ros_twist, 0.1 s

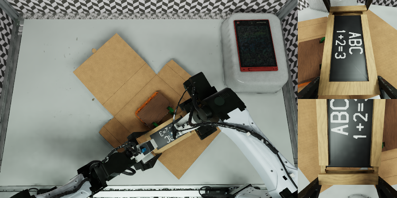R 266 -150 115, 0 8 -100, 86 51 3, 84. L 190 -11 70, 47 -77 -43, -87 -50 -5, 84. Camera 155 7 851, 25 -1 -97, -1 -100 1

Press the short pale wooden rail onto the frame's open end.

right_twist: {linear: {x: -0.005, y: 0.010, z: -0.009}, angular: {x: -0.02, y: 0.04, z: 0.05}}
right_gripper: {position: 0.069}
left_twist: {linear: {x: 0.000, y: 0.000, z: 0.000}, angular: {x: 0.00, y: 0.00, z: 0.00}}
left_gripper: {position: 0.069}
